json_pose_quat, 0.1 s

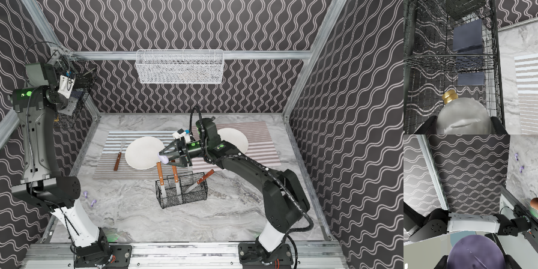R 268 67 272, -18 97 -18, -10 -20 -97, 49. L 441 447 376, 62 41 -67, 0 -85 -52, 49. Camera -116 -58 888, 62 -1 -78, -1 -100 0
{"right": {"position": [0.268, 0.067, 0.272], "rotation": [0.632, -0.768, -0.020, 0.104], "gripper": 0.049}, "left": {"position": [0.441, 0.447, 0.376], "rotation": [0.256, -0.909, 0.088, -0.318], "gripper": 0.049}}

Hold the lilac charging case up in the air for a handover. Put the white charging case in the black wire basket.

{"right": {"position": [0.252, 0.091, 0.299], "rotation": [0.679, -0.718, -0.042, 0.148], "gripper": 0.045}, "left": {"position": [0.464, 0.475, 0.391], "rotation": [0.293, -0.888, 0.082, -0.343], "gripper": 0.044}}
